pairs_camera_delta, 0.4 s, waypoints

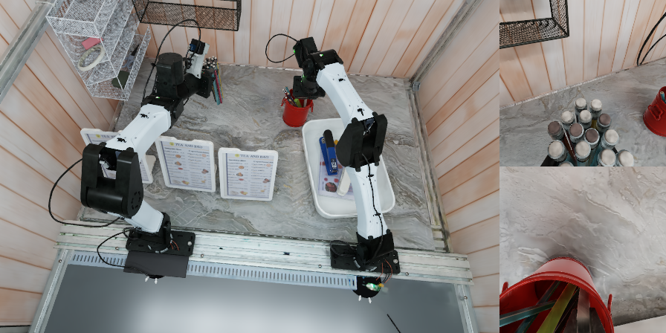R 197 -247 1032, 8 10 99, 99 6 -8, 10. L -116 -284 887, 47 -57 67, 87 45 -23, 31. Camera 921, 2 -46 -89

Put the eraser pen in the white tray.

R: position x=+3 y=-18 z=-70 rotation rx=+6.3 ry=-1.3 rz=+1.4 grip=-6 | L: position x=+0 y=+0 z=+0 rotation rx=-0.1 ry=+0.1 rz=+0.1 grip=-31
